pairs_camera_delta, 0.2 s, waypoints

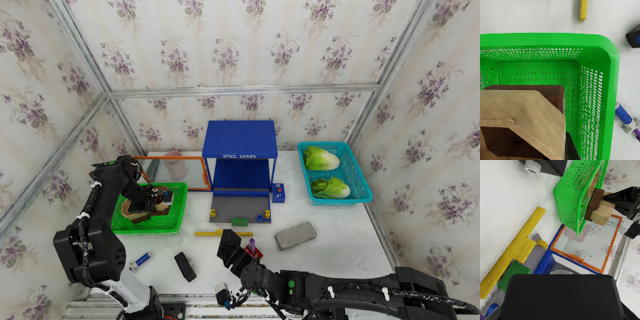R -31 296 656, -63 -20 75, -48 -65 -58, 76. L -326 186 779, 23 64 74, -1 76 -65, 7. Camera 860, -3 -66 -75

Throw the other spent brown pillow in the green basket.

R: position x=-15 y=-35 z=-29 rotation rx=+2.3 ry=-11.8 rz=+8.8 grip=-10 | L: position x=-17 y=+12 z=+19 rotation rx=-0.2 ry=-0.1 rz=+0.5 grip=-7
